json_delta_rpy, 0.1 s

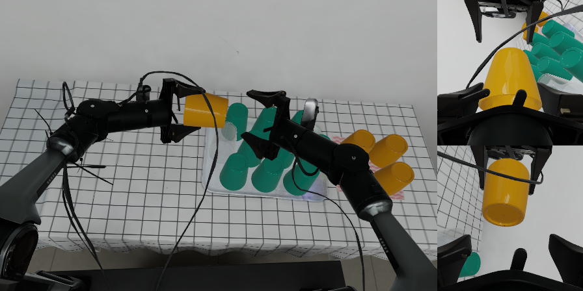R 362 -88 292, 61 72 -32, 45 1 89, 99. L 382 33 275, 40 -87 -30, -52 5 -85, 81. Camera 5 10 838, 45 -5 -89, 4 -100 8

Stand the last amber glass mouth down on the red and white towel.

{"right": {"position": {"x": 0.1, "y": 2.7, "z": 0.4}, "rotation": {"roll": 0.2, "pitch": 0.0, "yaw": 0.0}}, "left": {"position": {"x": 0.0, "y": -1.1, "z": 0.4}, "rotation": {"roll": -0.5, "pitch": 0.2, "yaw": 0.0}, "grip": 0.40}}
